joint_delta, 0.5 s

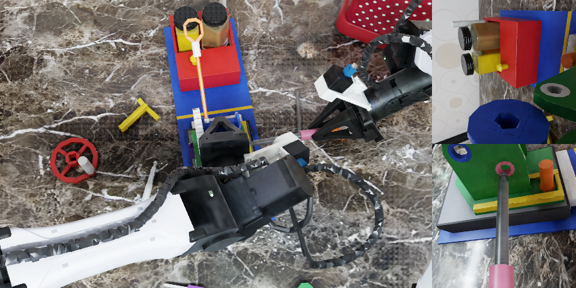R joints -1 125 87 -82 -56 -108, 319 -170 83, -27 83 -48, 95 15 -26, 16. L joints -66 101 73 -31 -56 33, 286 -7 163, 86 7 -50, -50 -7 -86, 25. Camera 1 -2 853, 36 1 -93, 0 -100 -1

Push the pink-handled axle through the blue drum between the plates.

R501499498501501501484 L500505475535491500475
